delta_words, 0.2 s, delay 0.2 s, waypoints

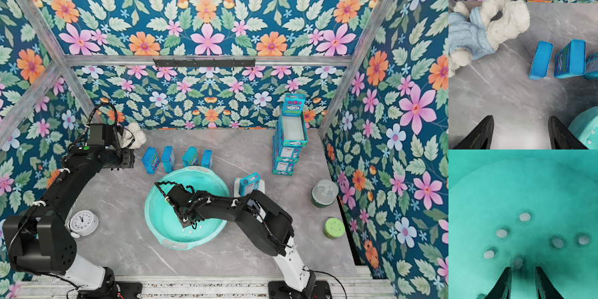R -131 884 381, -18 93 32, 86 0 51, 27. L -371 709 524, -1 82 57, 100 1 1, 59. Camera 905, 0 78 63, 100 0 0

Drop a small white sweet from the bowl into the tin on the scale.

R left 10 away 2 ccw 1 tipleft 1 close 1 L right 0 tipaway 0 open 1
